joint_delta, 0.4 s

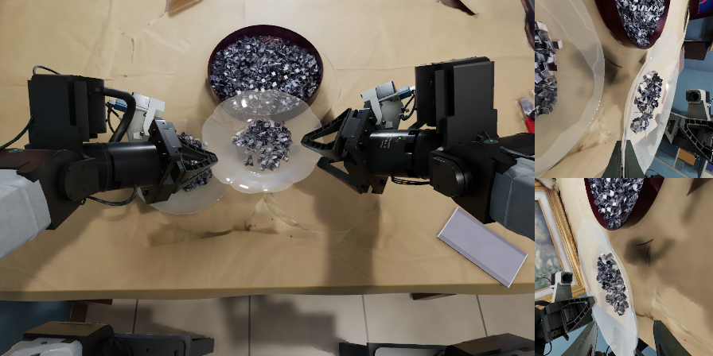R joints 12 79 38 -9 -42 51, 286 -49 109, 31 76 -57, -23 -52 -82, 51. L joints -1 73 33 -16 45 -44, 273 107 102, 38 -72 -59, 29 -51 81, 4. Camera 50 7 548, 40 3 -91, 3 -100 -2

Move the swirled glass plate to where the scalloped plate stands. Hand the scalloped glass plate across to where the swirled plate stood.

R513523493524512504490 L500500500500500500496
